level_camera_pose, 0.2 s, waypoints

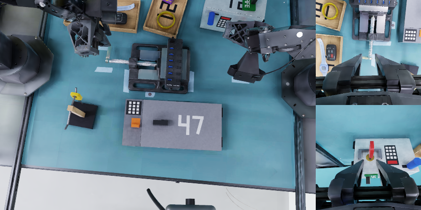R 267 675 357, 11 83 55, -98 0 20, 25. L -127 607 301, 42 91 1, 1 1 -100, 25. Camera 790, 1 98 20, 100 -1 0
R567669339511583555402500520025 L468652325542591501501501400025

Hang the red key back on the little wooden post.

R567672341513582555403500523024 L468652325542591501501501400024
